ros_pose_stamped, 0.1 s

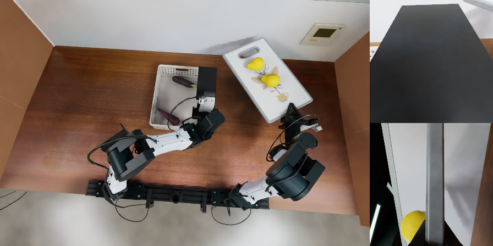R 377 -446 194, 100 -3 3, 3 2 -100, 10. L 394 -93 171, 95 -1 -31, -1 -100 1, 21. Camera 6 -33 945, 33 2 -94, 7 -100 0
right_pose: {position: {x: 0.3770, y: -0.4461, z: 0.1938}, orientation: {x: -0.480, y: 0.507, z: -0.508, w: 0.505}}
right_gripper: {position: 0.0101}
left_pose: {position: {x: 0.3936, y: -0.0935, z: 0.1705}, orientation: {x: 0.809, y: -0.004, z: 0.588, w: 0.006}}
left_gripper: {position: 0.0205}

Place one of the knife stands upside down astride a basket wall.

right_pose: {position: {x: 0.3770, y: -0.4463, z: 0.1937}, orientation: {x: -0.480, y: 0.507, z: -0.508, w: 0.505}}
right_gripper: {position: 0.0000}
left_pose: {position: {x: 0.3938, y: -0.0935, z: 0.1657}, orientation: {x: 0.809, y: -0.002, z: 0.588, w: 0.005}}
left_gripper: {position: 0.0000}
